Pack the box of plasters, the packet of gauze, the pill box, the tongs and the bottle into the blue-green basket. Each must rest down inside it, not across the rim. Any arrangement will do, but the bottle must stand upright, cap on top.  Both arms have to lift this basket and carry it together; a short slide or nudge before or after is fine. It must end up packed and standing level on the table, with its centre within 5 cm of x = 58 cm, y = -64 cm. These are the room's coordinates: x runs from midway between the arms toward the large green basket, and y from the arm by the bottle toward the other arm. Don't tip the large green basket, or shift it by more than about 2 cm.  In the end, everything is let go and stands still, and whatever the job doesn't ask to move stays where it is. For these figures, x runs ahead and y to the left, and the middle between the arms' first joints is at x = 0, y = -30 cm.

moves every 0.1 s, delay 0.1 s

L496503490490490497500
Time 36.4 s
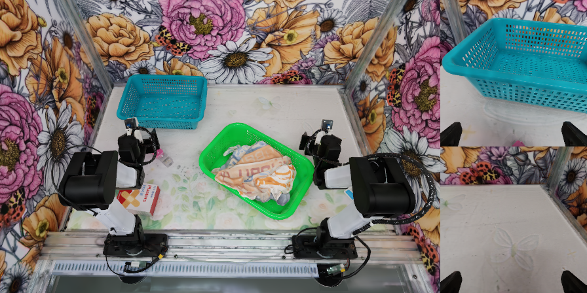C557 R589698397522533592598493479093 L420696400491528596599495511093

L492506480480480494500
L496506472475472493490
L499507470474467493490
L503522466471466493488
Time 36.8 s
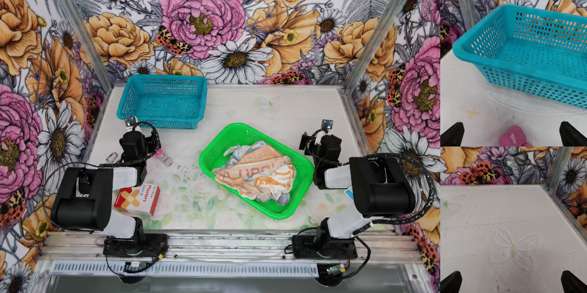C557 R589698397522533592598493479093 L422695396480541589596492525086

L503530462470465493494
L503527462472465493491
L504524464474466494493
L505521469476469495491
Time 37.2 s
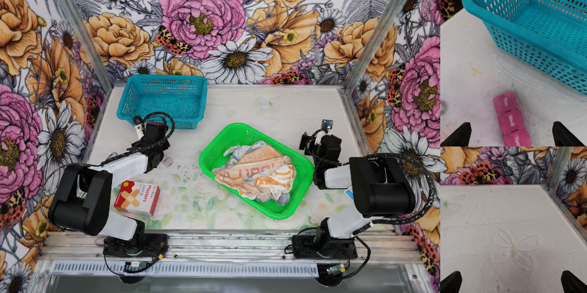C557 R589698397522533592598493479093 L429699391465564568586492551074

L506518474479472496494
L505513484485479498494
L505509493490486499500
L500504494494492501500
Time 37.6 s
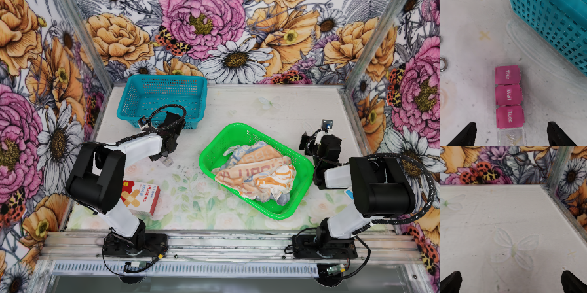C557 R589698397522533592598493479093 L434704388459577548573496569066

L498501494496495502500
L497499493497497503500
L497499494497498503500
L498499495497499503500
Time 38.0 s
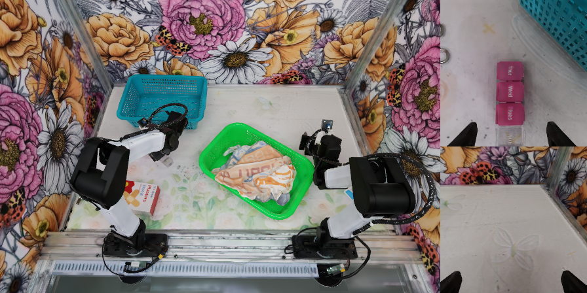C557 R589698397522533592598493479093 L435705388457579544568497573064

L498499496497499504500
L498499496497499503500
L497499497498499503500
L496499498
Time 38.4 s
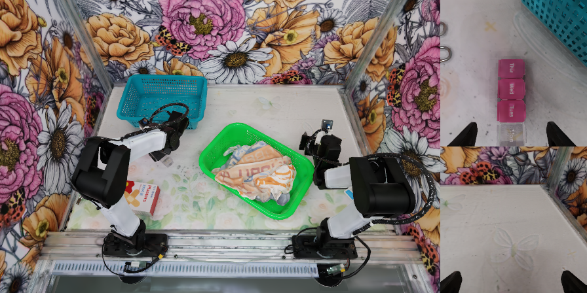C557 R589698397522533592598493479093 L435705387456580542568499574064

L497499499
L498499501
hold
hold
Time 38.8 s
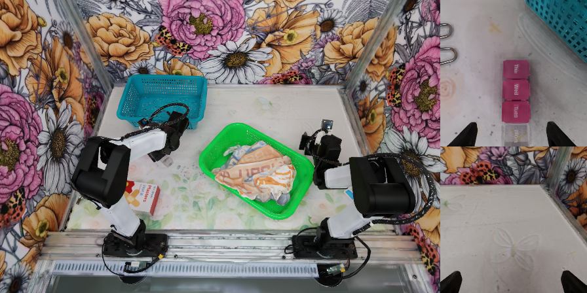C557 R589698397522533592598493479093 L434705386454579541567501574064

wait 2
L499510510503501499500
L498520520505501498500
L497531517504501499500
L495537509
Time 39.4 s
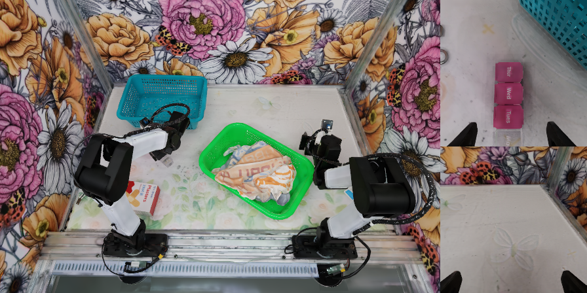C557 R589698397522533592598493479093 L434708389455578543567499574064

L495535499499501500500
L496529496498501500500
L497517497499500500495
L497510497500500499495
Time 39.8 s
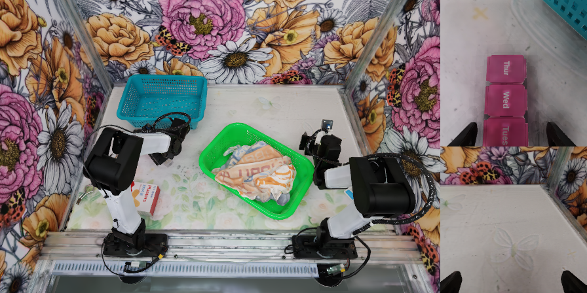C557 R589698397522533592598493479093 L434718390454578541568501574063

L497506497500500499490
L497505497500500499490
L497505496499500500490
L496505496499500500490
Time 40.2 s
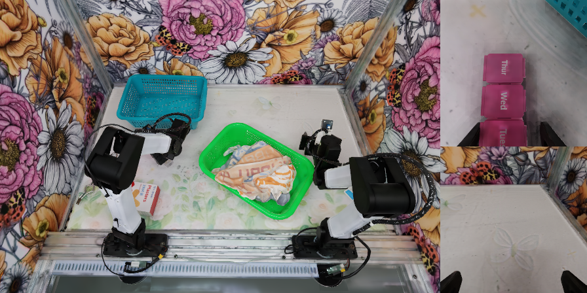C557 R589698397522533592598493479093 L434718390454578542568500574051

L497504496499500500490
L498503497499501500490
L500501499500501499490
L501500500500501499490
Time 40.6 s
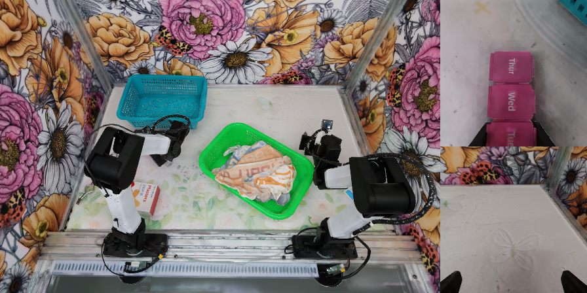C557 R589698397522533592598493479093 L432720389453578541567501574036

L501499501500500499490
L502499501500500499490
L502499501500500499495
L501499501500500499495
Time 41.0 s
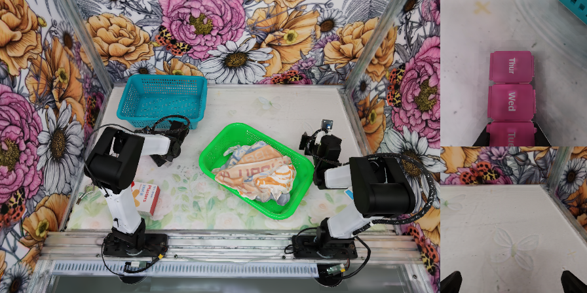C557 R589698397522533592598493479093 L432720389453578541568501574033

L502499501500500499495
L502499500500500499505
L501499501
L501499501
L501499500
L501499500
L501499501
L501499501
L497487492497501500500
L492475482493501502500
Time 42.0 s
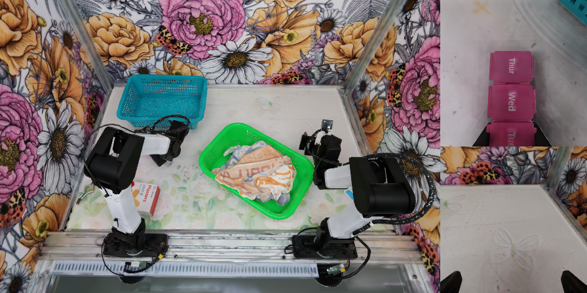C557 R589698397522533592598493479093 L432720389454579541568501574033

L488454478493501503500
L485437479494500504500
L487426485496500504500
L489424487497500504500
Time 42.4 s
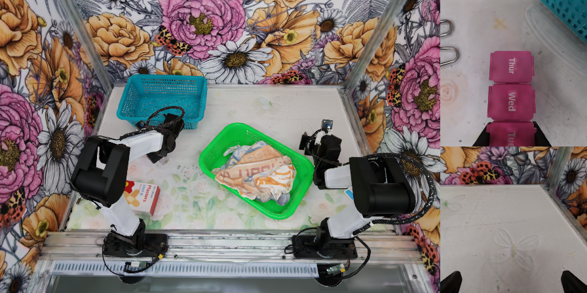C557 R589698397522533592598493480093 L431705385455581538568502574033

L492436497498501503500
L493448504498502503500
L497467513499507504500
L502479519500512504500
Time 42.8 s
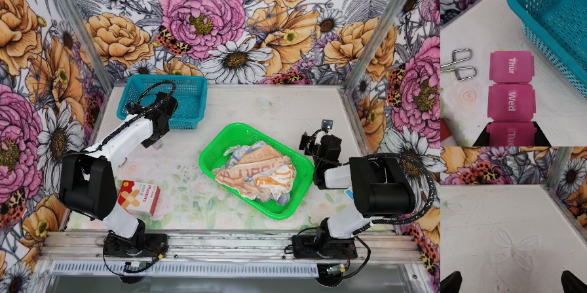C557 R589698397522533592598493480093 L430683387457580542568499573033

L507485531501527508500
L510482545504541510500
L512482560508550511500
L514484569510555512500
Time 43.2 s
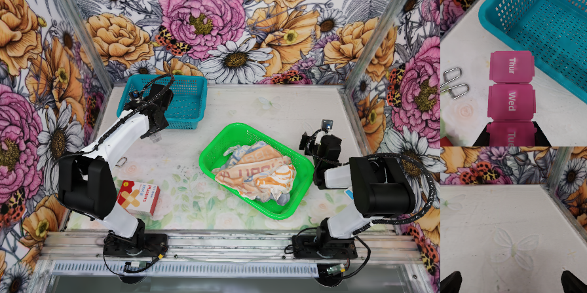C557 R589698397522533592598493480093 L431679395465579550584503554033

L516491570510557512500
L518498571509558513500
L518503571507557512500
L518498572509556510500
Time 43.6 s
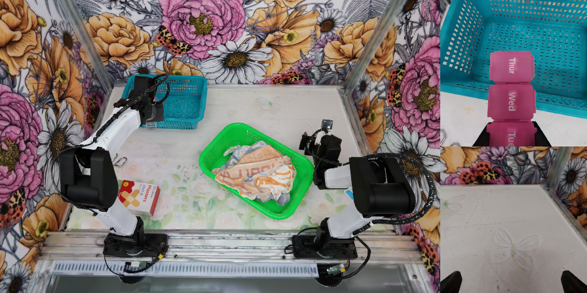C557 R589698397522533592598493480093 L432681411490577563599508506033

L517490569511552508500
L515487563511548507500
L514489554510542506500
L512494545507538506500
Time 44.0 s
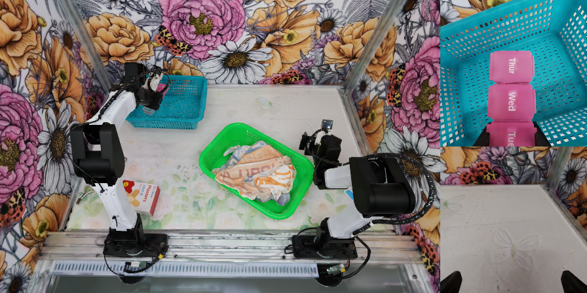C557 R589698397522533592598493480093 L434681431516575564591514462033

L511501535505534505500
L510505530503532505500
L508510525503528504500
L506513523503526503500
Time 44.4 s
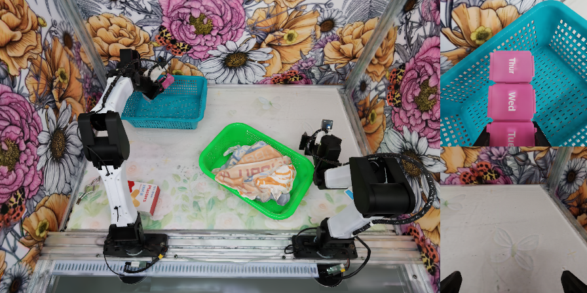C557 R589698397522533592598493480093 L435680444532573560575520437033

L505520521501518502500
L503526522499510501500
L504532518498505500500
L504534516498503500500
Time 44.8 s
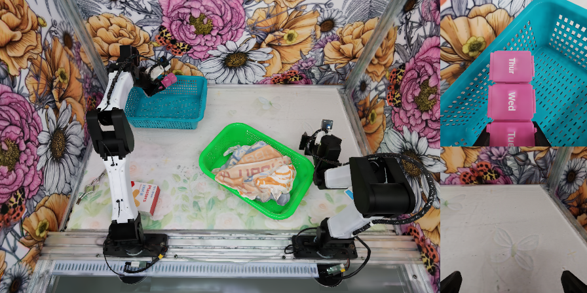C557 R589698397522533592598493480093 L435686451539574555564521426033

L504543513497503500500
L504549514496503500500
L505549514497502500500
L505546514
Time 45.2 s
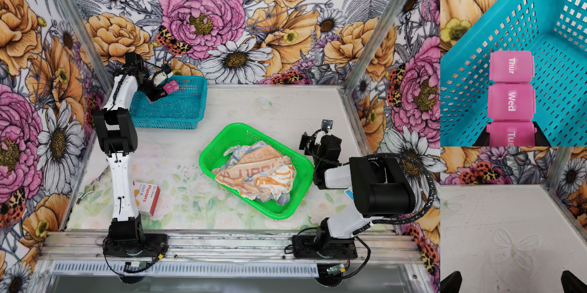C557 R589698397522533592598493480093 L435697453539578550563517424033

L505539512
L504534513505502500500
L504532509504502500500
L504532505501502500500
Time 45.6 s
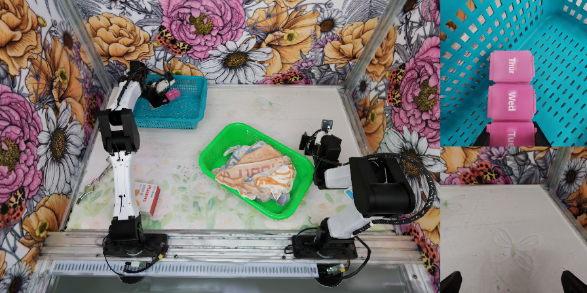C557 R589698397522533592598493480093 L435710454539580546563513424033

L505524505501502500521
L505517505502502500521
L505512506503502500514
L505511505503502500500
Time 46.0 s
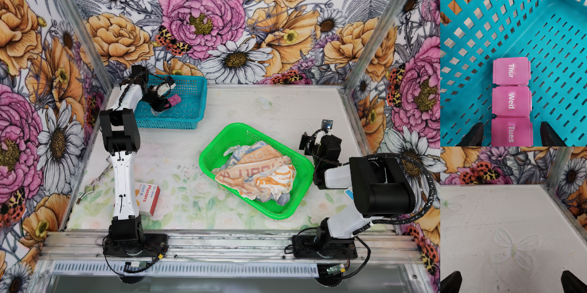C557 R589698397522533592598493480093 L435714454539580545563512424053

L505511505
L505511504
L504509504
L503508502
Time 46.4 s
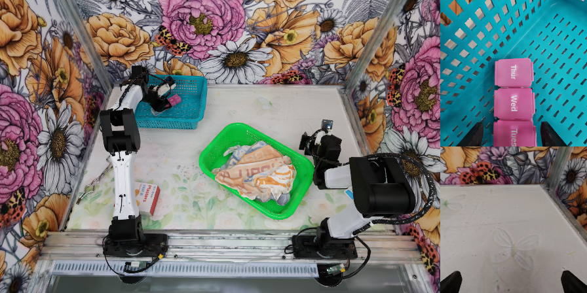C557 R589698397522533592598493480093 L435715455539579547563514424053

L503506501
L502503500
L502500500
L502499500
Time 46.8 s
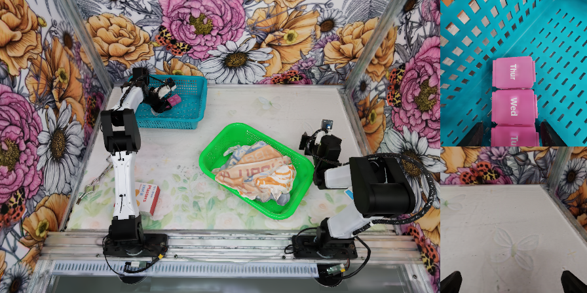C557 R589698397522533592598493480093 L435717455540579547563514423053

L502499500
L502499499
hold
hold
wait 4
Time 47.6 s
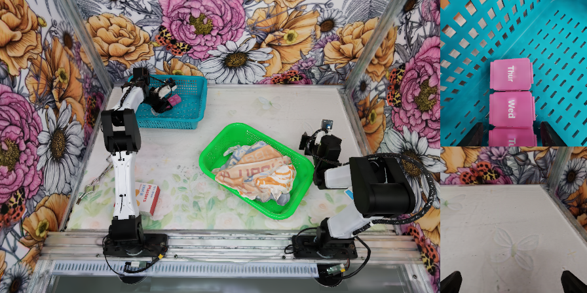C557 R589698397522533592598493480093 L436717455540579546562514423053

L499498500
L499498501
L500488497498499500500
L500477493496499500500
L500466494
L500455499500500500500
L499442497504500500500
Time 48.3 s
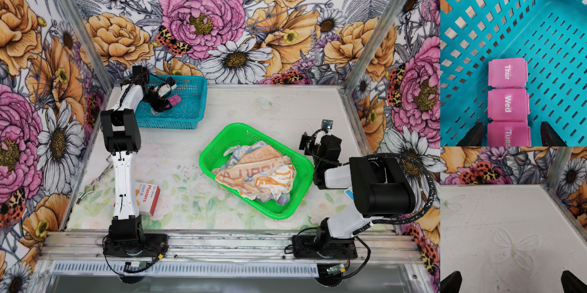C557 R589698397522533592598493480093 L436713454540580544562512423053

L499435492505500500500
L499425488507500500500
L498411489511500500500
L496417490512500500500
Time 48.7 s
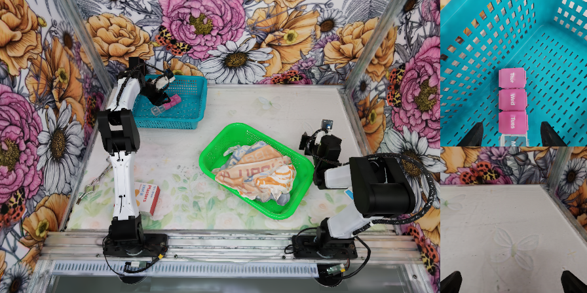C557 R589698397522533592598493480093 L436704453540580545562513423053

L494434489510499500500
L487454479506498501500
L481466470502496502500
L473471464502495503495
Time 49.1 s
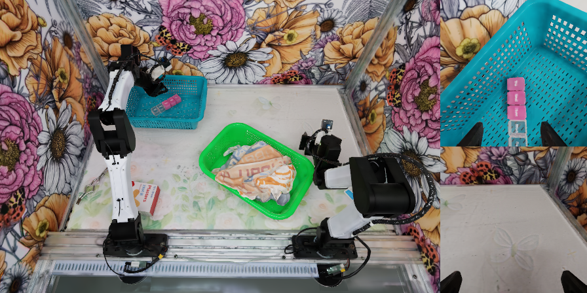C557 R589698397522533592598493480093 L436685448541576551562518424053

L465468464505494504495
L461470460505493505493
L459474457505493506495
L458481453504493506493
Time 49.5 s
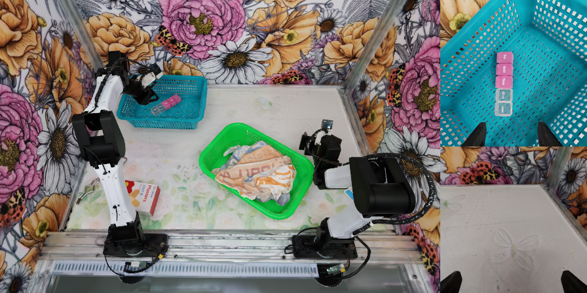C557 R589698397522533592598493480093 L428683434538578550565515426046

L456488450503493507495
L453495448503493508500
L453500447502492508500
L453507446502492509500
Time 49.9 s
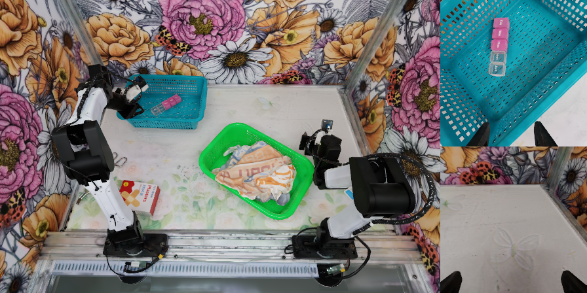C557 R589698397522533592598493480093 L416684416532580550570515430041

L455512447501492509500
L456517447501493509500
L456520448500493509500
L456522448500494510500
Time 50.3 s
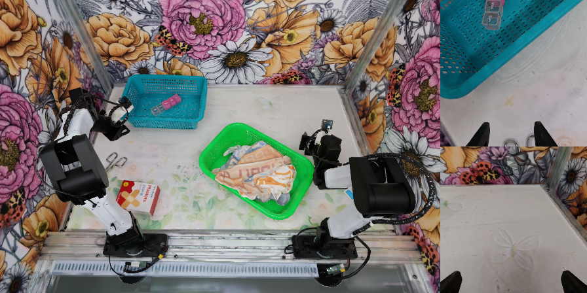C557 R589698397522533592598493480093 L404691397525583550575515436041

L456522448499494510500
L457523447499494510500
L457524446498494509500
L464521451497493507500
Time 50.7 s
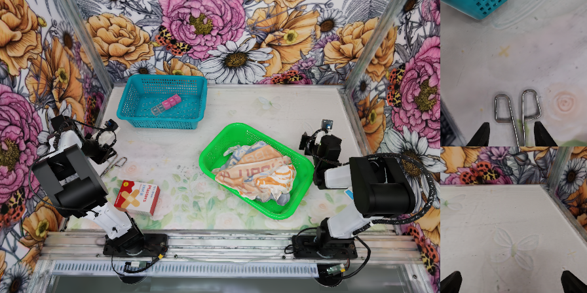C557 R589698397522533592598493480093 L392702379518586548580516442041

L470517458497493505500
L481508475498496505500
L488500487499498505500
L493496495500500505500
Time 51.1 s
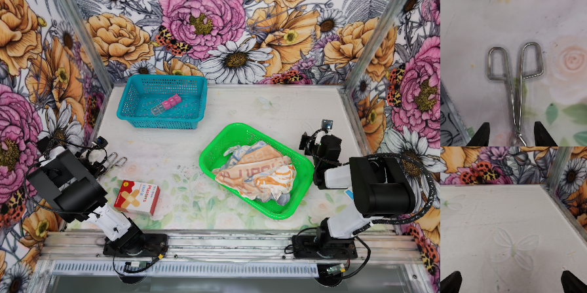C557 R589698397522533592598493480093 L384708368513587547584516448041

L495495496500500504500
L496496495499499503500
L496496495
L497497495
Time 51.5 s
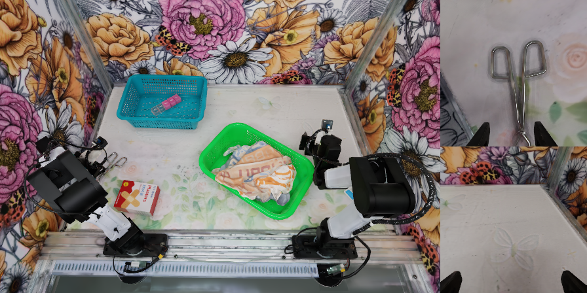C557 R589698397522533592598493480093 L383708368511587548583518447041

L498499496
L499501496
L501501497
L501501498
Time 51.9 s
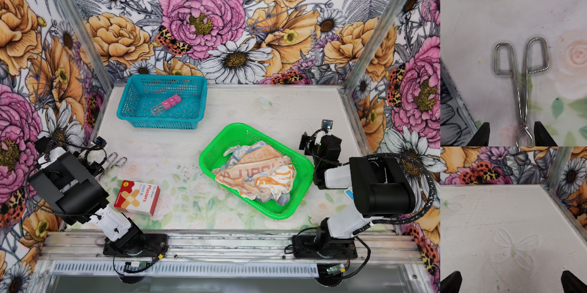C557 R589698397522533592598493480093 L382707367509588547583520448041

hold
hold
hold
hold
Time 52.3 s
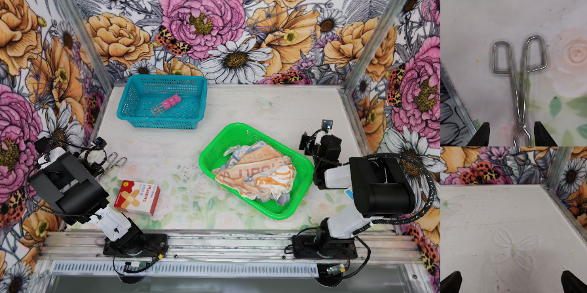C557 R589698397522533592598493480093 L382707367509588546583519448041

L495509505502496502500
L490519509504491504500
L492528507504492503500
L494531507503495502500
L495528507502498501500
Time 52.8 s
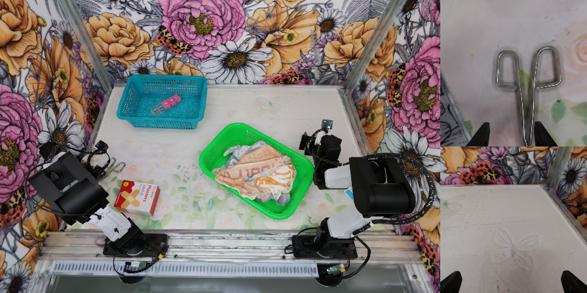C557 R589698397522533592598493480093 L382713366506588548586520453041

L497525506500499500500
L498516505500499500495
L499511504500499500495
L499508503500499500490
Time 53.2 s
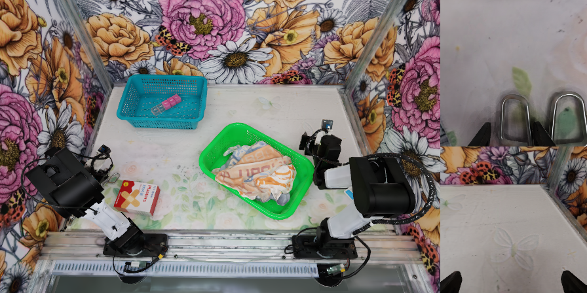C557 R589698397522533592598493480093 L382719366506588547586519453039

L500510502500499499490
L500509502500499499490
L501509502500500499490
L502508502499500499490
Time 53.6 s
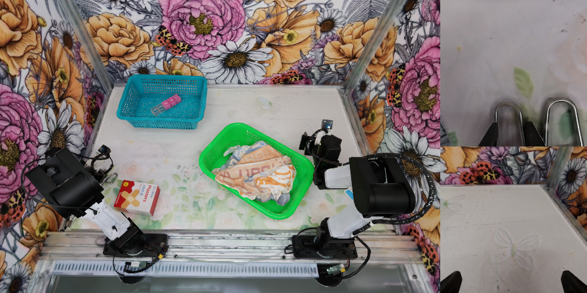C557 R589698397522533592598493480093 L382719366506588548586520454024

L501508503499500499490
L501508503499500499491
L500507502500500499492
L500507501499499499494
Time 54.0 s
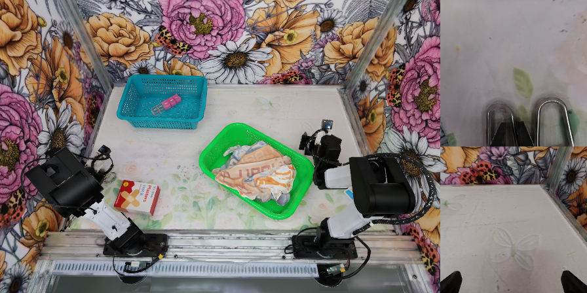C557 R589698397522533592598493480093 L382720366506587548586520454009

L501507500499499499495
L502506498498500499495
L503506496497500499495
L504506495496500499495
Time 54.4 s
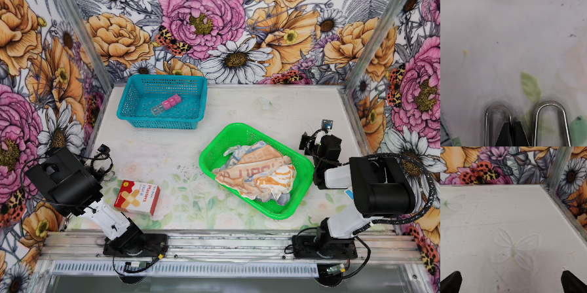C557 R589698397522533592598493480093 L381720368505586550586521455006

L504506495496500499505
L504506495496500499500
L504506495496500499500
L504506495496500499500
L504506495496500499500
L504506495496500499500
L504506495496500499500
L504506495496500499500
L504506495496500499500
L504506495496500499500
L504506495496500499500
L504506495496500499500
L504506495496500499500
L510489489493500495500
L517472484490499492500
L521450493491500493500
L523431505496502496500
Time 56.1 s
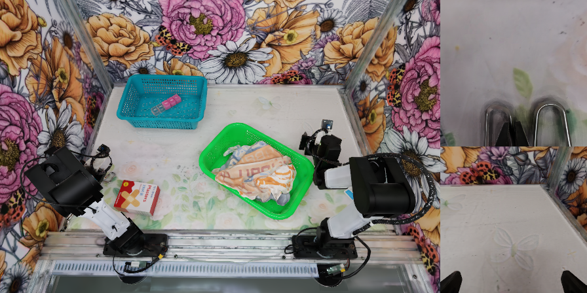C557 R589698397522533592598493480093 L383718365509589544588514454006

L522418523502504499500
L523416529503504500500
L527422535504504500500
L530427540505505501500
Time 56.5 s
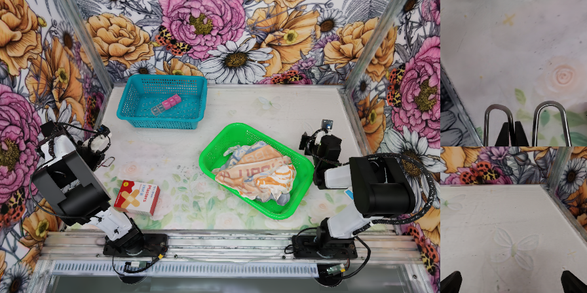C557 R589698397522533592598493480093 L387700372511589543585514450006

L537442552507508502500
L541456562509510502500
L547476567507512500500
L548486569507512500500
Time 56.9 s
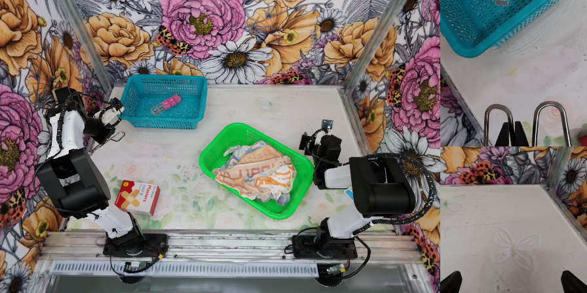C557 R589698397522533592598493480093 L399682389514587547578520441006

L547486571509512500500
L548483573511513501500
L546480572511513501500
L545479570511512500500
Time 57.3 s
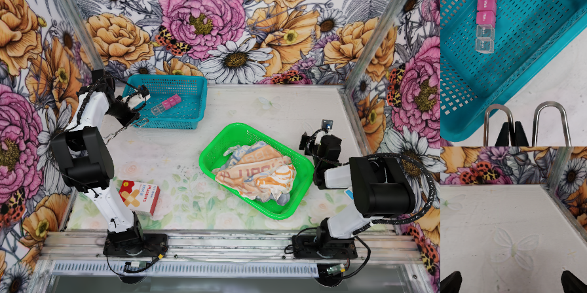C557 R589698397522533592598493480093 L419686412523587543567518427006

L540478562510511500500
L537479552508510499500
L534480544507509499500
L533481541506509499500
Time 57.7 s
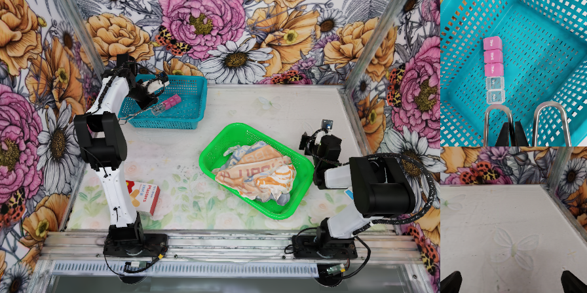C557 R589698397522533592598493480093 L433686432528585544557522421006

L528488533505509499500
L524494527504508499500
L516501514501505499500
L511502509500504499500
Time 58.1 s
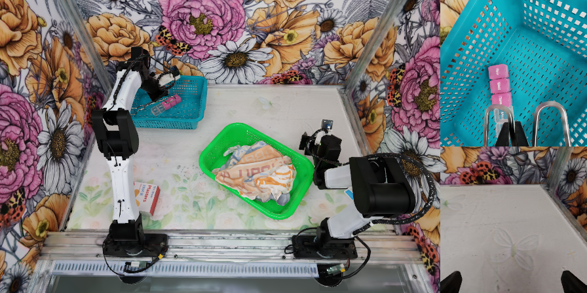C557 R589698397522533592598493480093 L441690443531585543552523418006

L507511504498503499500
L505519503496503500500
L505530501494503500500
L505536503494503500500
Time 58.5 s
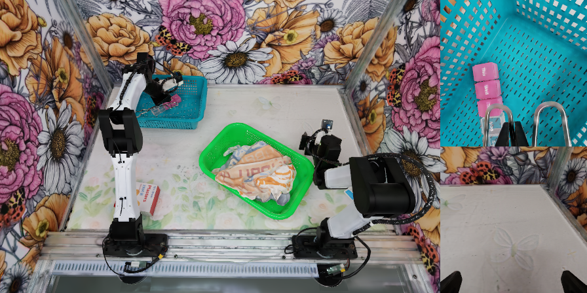C557 R589698397522533592598493480093 L441700443531588535551516416006

L506526506498503499500
L507512510502503499500
L508503513507503498500
L508504515509503498500
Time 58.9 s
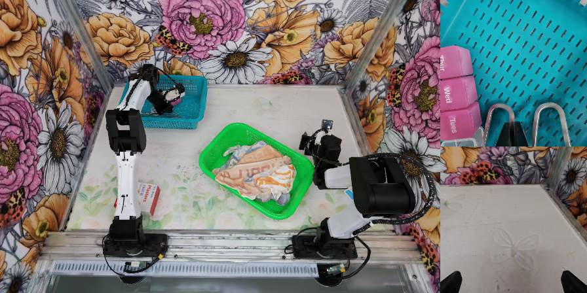C557 R589698397522533592598493480093 L441715442529592526552508415005

L508507510507503498500
L508511501503503498500
L507510496500503499527
L507509495499503499527
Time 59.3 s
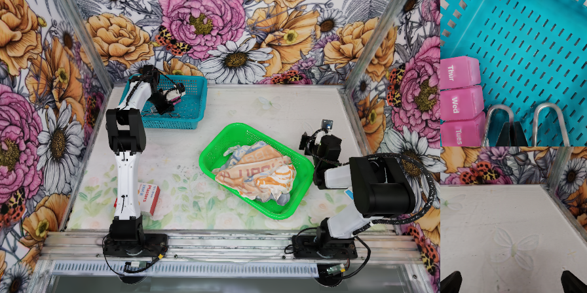C557 R589698397522533592598493480093 L441716445530590532551513415005

L506506495498503499517
L503504496
L502503496
L502503496
